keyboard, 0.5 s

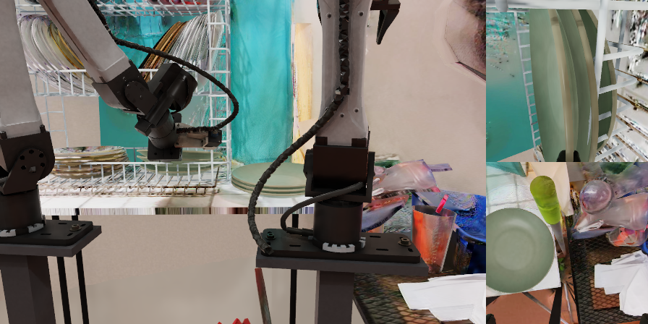R 207 -75 740, 7 89 46, 99 -1 -13, 93. L -158 154 822, 0 51 86, 1 86 -51, 3. Camera 240, 0 21 98, 100 0 0

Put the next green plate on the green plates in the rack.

L> d1 f1 x3
